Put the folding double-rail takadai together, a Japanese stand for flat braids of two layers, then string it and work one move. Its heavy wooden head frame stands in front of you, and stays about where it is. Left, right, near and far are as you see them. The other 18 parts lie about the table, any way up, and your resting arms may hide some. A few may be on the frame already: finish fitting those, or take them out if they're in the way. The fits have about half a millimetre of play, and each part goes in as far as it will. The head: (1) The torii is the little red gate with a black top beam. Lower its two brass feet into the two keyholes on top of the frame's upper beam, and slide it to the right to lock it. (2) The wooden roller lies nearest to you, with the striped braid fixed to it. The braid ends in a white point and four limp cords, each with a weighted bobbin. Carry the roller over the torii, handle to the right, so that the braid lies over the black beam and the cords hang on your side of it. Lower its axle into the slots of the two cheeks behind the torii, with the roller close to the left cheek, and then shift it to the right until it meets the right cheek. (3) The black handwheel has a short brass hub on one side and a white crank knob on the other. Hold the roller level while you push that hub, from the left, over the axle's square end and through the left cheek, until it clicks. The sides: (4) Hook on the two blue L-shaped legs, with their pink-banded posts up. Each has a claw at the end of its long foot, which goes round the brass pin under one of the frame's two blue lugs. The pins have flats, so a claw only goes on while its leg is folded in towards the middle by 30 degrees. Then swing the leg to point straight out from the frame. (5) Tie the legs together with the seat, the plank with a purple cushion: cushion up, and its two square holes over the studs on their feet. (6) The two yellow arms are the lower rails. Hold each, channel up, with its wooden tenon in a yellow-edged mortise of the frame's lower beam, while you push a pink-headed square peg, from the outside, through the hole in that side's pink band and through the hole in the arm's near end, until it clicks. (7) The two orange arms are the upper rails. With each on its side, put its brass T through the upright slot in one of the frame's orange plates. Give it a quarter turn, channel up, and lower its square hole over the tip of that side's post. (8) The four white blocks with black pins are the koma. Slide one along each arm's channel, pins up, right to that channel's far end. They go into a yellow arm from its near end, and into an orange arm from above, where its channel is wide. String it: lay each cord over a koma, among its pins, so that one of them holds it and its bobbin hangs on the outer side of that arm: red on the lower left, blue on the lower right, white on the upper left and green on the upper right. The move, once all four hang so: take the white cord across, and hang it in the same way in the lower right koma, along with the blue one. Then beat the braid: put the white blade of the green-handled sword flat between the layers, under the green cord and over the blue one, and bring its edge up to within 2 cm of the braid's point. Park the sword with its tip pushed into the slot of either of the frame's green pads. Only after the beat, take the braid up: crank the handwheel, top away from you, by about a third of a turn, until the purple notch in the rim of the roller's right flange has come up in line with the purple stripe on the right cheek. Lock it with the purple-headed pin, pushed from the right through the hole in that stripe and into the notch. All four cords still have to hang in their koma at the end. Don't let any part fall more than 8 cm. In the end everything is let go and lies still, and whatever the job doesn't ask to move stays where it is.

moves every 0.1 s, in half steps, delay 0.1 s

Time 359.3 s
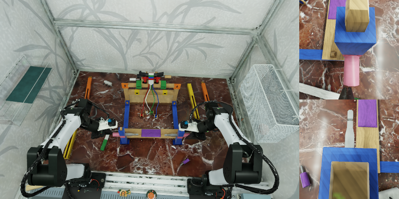C555 R547715345441581501499498600033 L452714346562578502505499400000

R506504494 L497502497
R506504494 L497502497
R506504494 L497502497
R506504494 L497502497
R506504494 L497502497
R504502496 L497502497
R503500497 L497502497
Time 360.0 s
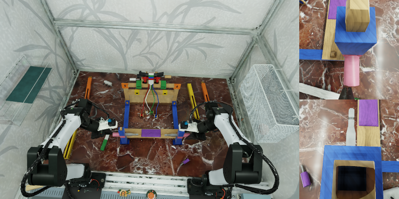C555 R547716344442581501499499600033 L452714346562578502505499400000

L497502497
L497502497
L497502497
L496502499
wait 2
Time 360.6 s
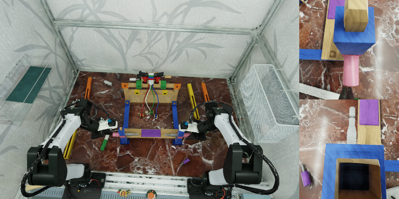C555 R547716344442581501499499600033 L452714346562578502505499400000

hold
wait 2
R516472504
R531446506503498503500
R550434527506506506515
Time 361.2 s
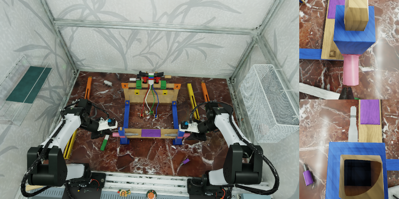C555 R549713344442582501501500600033 L451714346562578502505498400000

R557442537506512506515
R543464528501510507508
R533486541499516510500
R530496558500524511500
